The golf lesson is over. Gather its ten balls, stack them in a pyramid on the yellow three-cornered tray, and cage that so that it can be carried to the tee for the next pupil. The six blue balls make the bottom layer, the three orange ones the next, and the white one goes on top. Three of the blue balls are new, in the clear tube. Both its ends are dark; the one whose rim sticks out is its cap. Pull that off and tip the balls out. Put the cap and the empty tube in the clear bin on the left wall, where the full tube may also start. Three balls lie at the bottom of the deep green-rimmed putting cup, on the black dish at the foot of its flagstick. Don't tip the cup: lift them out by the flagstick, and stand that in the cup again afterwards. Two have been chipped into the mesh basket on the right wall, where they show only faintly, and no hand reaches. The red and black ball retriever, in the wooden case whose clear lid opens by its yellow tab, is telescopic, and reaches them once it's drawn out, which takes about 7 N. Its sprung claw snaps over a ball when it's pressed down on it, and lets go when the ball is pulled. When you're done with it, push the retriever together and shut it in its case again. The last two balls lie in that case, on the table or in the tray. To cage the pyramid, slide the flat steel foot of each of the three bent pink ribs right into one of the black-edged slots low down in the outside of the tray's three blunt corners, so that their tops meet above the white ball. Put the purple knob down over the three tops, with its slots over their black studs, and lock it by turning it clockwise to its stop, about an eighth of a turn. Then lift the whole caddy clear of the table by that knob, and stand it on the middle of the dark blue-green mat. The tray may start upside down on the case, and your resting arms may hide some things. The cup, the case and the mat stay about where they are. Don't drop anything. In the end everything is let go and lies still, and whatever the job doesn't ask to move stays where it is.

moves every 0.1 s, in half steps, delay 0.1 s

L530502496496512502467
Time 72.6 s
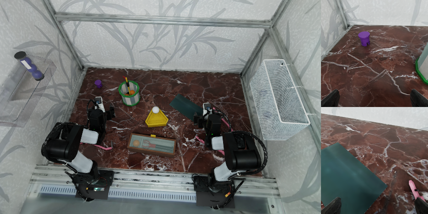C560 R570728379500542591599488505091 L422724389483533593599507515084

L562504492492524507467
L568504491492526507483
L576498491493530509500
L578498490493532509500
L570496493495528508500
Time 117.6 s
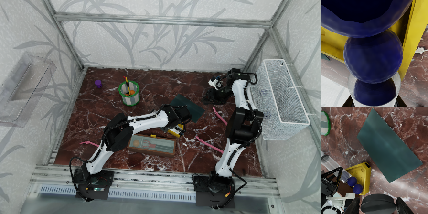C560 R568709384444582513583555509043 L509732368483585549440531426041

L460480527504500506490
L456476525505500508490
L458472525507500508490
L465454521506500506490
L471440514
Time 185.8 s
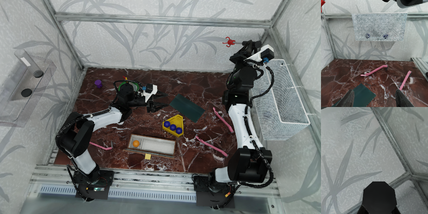C560 R600618397544465583585547475019 L515680369600500503503500400054

R543440457491516485490
R539444451487516485490
R538450449481516483490
R548448442477518482490
R535458453483514487490
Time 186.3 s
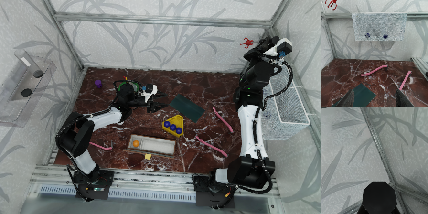C560 R611608388551468580584536460019 L515680369600500503503500400054

R526460446479512487490
R524466442473512488490
R529468436469512486490
R530464422467514486490
R524466418463512487490
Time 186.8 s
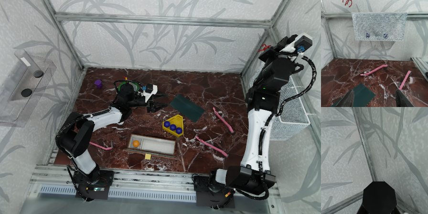C560 R619599375558476578582521446019 L515680369600500503503500400054

R517476427463510489490
R523494434457510491490
R530512442450510496490
R533546482450506504490
R532576524457500511490
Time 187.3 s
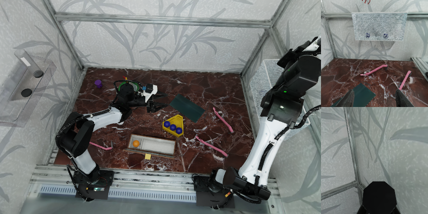C560 R624592360564486576577505436019 L515680369600500503503500400054

R528602554461496517490
R531610568463496519490
R532600562469498518490
R525576546479500516490
R525568542481500515490
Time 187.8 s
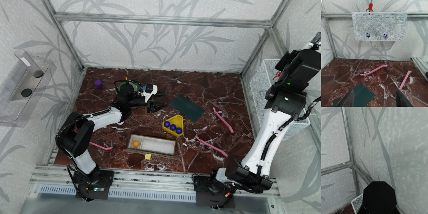C560 R629611372562511577578499437019 L515680369600500503503500400054

R523560536485500515490
R523556534487500515490
R518534523493500511490
R515522517497502508490
R513514515499502508490
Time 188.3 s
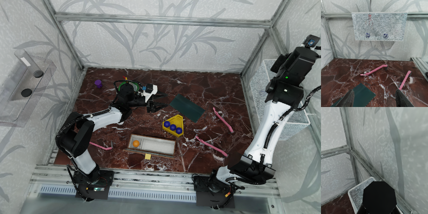C560 R632622377561523576578497438019 L515680369600500503503500400054

R513510515501502508490
R513512515501502508490
R513514513499502508490
R513512511500502506490
R513510511500502506490
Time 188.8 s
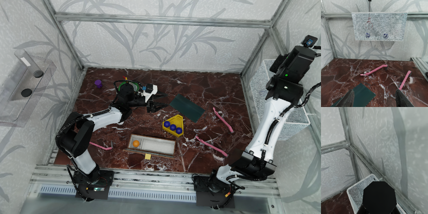C560 R634625380560527575578497438019 L515680369600500503503500400054

R513510511500502506490
R513510513500502506490
R511506511
R508500505
R506494502
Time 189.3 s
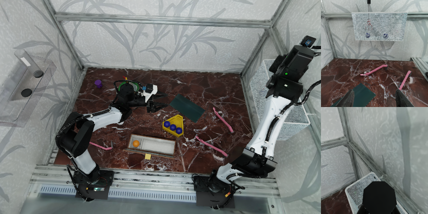C560 R635628381560530574578497438019 L515680369600500503503500400054

R506492502504502504490
R506492502506502504490
R506492502506502504490
R506494504
R504494504
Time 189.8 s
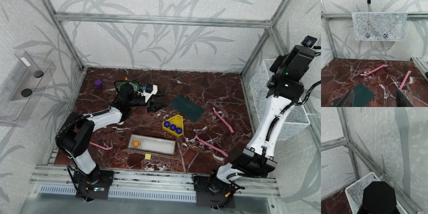C560 R635627381560530574578499437019 L515680369600500503503500400054

R502496504
hold
hold
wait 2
R506510506
R511522511
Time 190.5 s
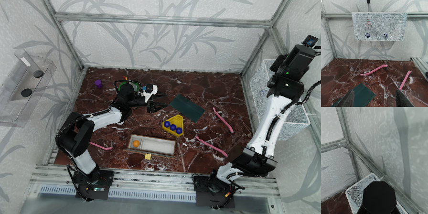C560 R636627382560528575578500437019 L515680369600500503503500400054

R513540513
R511550513
R504548506
R498534498
R495520490504498496490
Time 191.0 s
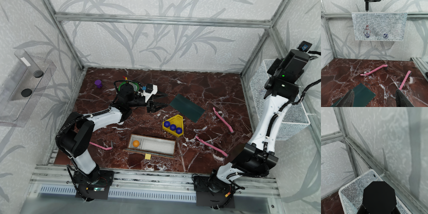C560 R638637385560531574578500437019 L515680369600500503503500400054

R493520488
R493524490
R495532492
R495526492
R493510492
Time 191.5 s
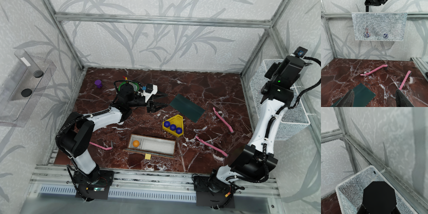C560 R638642385560529575578501437019 L515680369600500503503500400054

R493504488
R493506488
R491478489
R491452487
R489422483500500498490
R489404485502500496490
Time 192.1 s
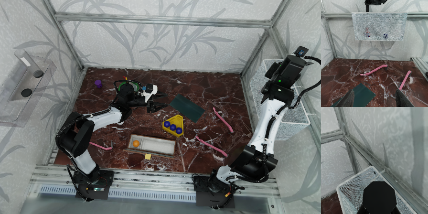C560 R638635384560528575578501437019 L515680369600500503503500400054

R478410470505500492490
R469424454507500489490
R458430439509500487490
R448408423517500481490
R443384410524502476490
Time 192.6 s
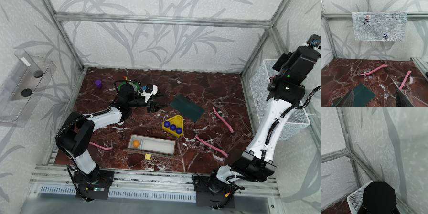C560 R633617376561517577578502438019 L515680369600500503503500400054

R443376406528502472490
R436384416530498478490
R429396429531492486490
R417430458524484500490
R408456478521478515490
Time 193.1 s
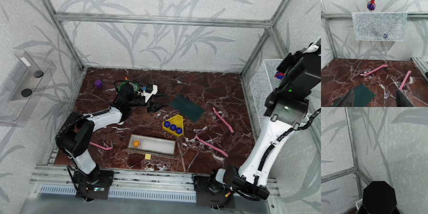C560 R620597361559495580581504441019 L515680369600500503503500400054

R421478490515480519490
R423500493512480527490
R425508495510480531490
R435508495508484528490
R438516498508482531490
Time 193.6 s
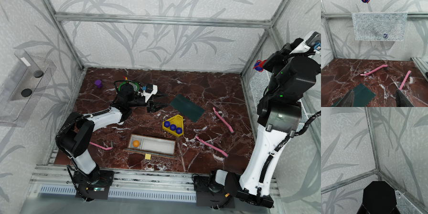C560 R603594362544495589588520457019 L515680369600500503503500400054

R436526503509482535490
R448526506506486530490
R453542515504484532490
R458552523505484536490
R464548523506486532490
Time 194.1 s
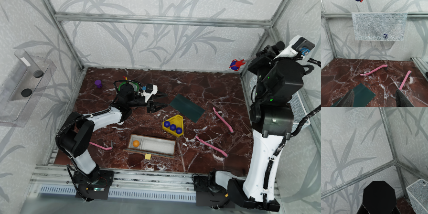C560 R591603365533501594587539469019 L515680369600500503503500400054

R464546525508484533490
R468544526513484535490
R469536520514484531490
R468542522514480533490
R468544522515478537490
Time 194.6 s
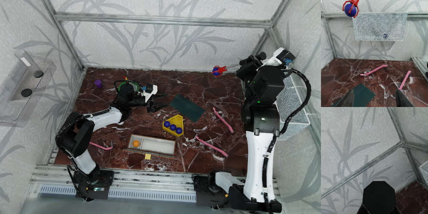C560 R587615370525507596581554475019 L515680369600500503503500400054

R471536518514478533490
R475540518513478535490
R479544518515478537490
R481536511512480533490
R479542510512478533490
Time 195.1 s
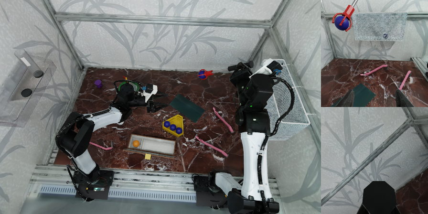C560 R584631375513510599569570484019 L515680369600500503503500400054

R477542510513476535490
R480536503512478531490
R478542504510476533490
R476544502511476535490
R478536500510478531490
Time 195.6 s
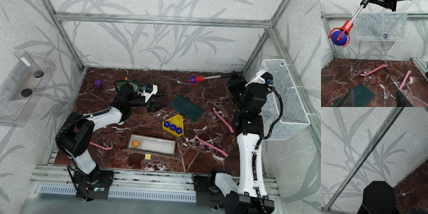C560 R582644377500511599554583491019 L515680369600500503503500400054

R476542498508476533490
R476544496511476535490
R477538494510478531490
R475544492508476533490
R475542490509474535490
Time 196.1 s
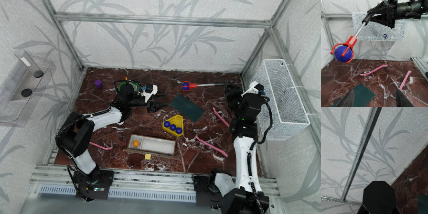C560 R580659377487511598536593495019 L515680369600500503503500400054

R477534490508478529490
R477538488506476530490
R477532488508476528490
R481536487506478528490
R481528493504482522490
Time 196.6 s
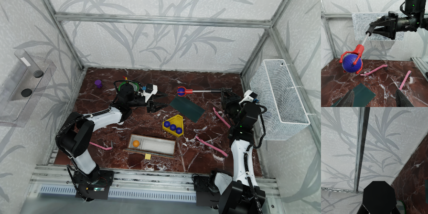C560 R578671375474507596518598498019 L515680369600500503503500400054

R483520493503484520490
R485514493505484516490
R489518493503486516490
R489522493501488514490
R489518493499490512490
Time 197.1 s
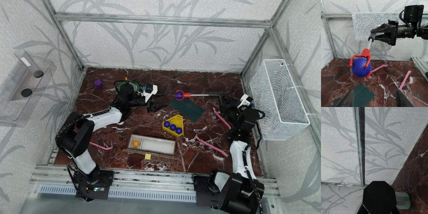C560 R577675374466503594508600500019 L515680369600500503503500400054

R492516495501490510490
R494516494499492510490
R494522494499492510490
R494520494499494508490
R494514496498494506490
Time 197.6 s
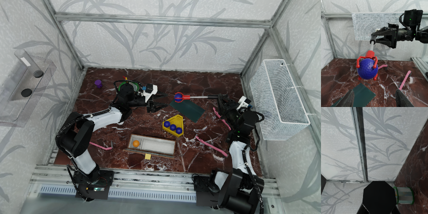C560 R576678373462501592502600500019 L515680369600500503503500400054

R496508498
R498506498
R498508500
R500510500
R500510500
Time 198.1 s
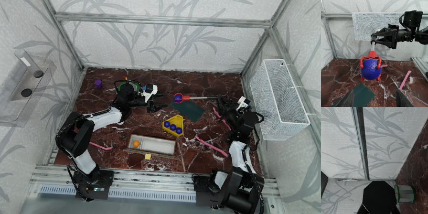C560 R575678373460500592501600500019 L515680369600500503503500400054

R500508500
R500504500
hold
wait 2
L522502504
L539502507
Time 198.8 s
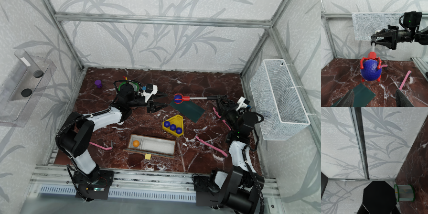C560 R575679373460501592501600500019 L515680369600500503503500400054

L549504509
L545506507
L530506506
L523504506
L520506505
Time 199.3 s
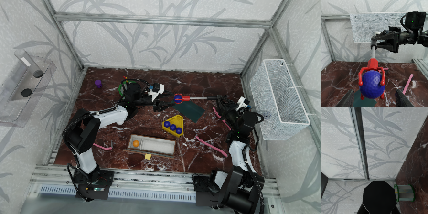C560 R575679373460501592501600500019 L523680370600500502502501400054

L520506505498498500500
L522508502
L522508500
L520504501
L516500501
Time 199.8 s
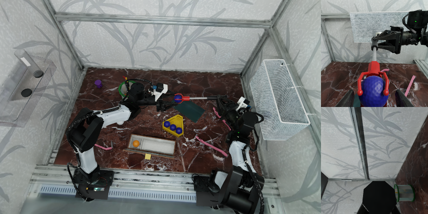C560 R575679373460501592501600500019 L527680370600500502502501400054

L510502501
L504504502
L502506502
L502506500
L504506500
L502506500
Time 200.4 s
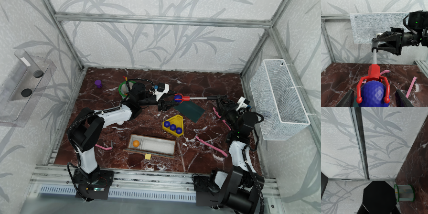C560 R575679373460501592501600500019 L528680370600499503503501400054

L502504500
hold
hold
hold
L500502500498500500460
L500500500498500500460
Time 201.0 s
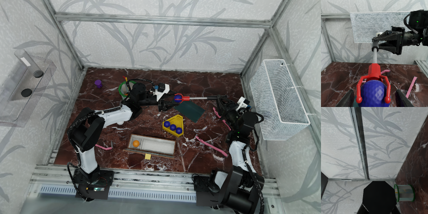C560 R575679373460501592500600500019 L528681371600500503503501400038

L500500500498500500464
L500500498498500500463
L500500500500500500463
R512500503500508500490 L484500499
R527500506500516500490 L466500498
R539500509500522500490 L450502498
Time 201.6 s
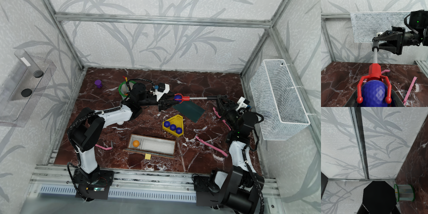C560 R575679373460501592500600499019 L528681371600500503503500400038

R551498512500528500490 L435500495
R551492512502528500490 L414502500498496502490
R555488514506530500490 L392510508496492506490
R549486513506528500490 L405534521489480519490
R549484513506528498490 L420558534484466529490
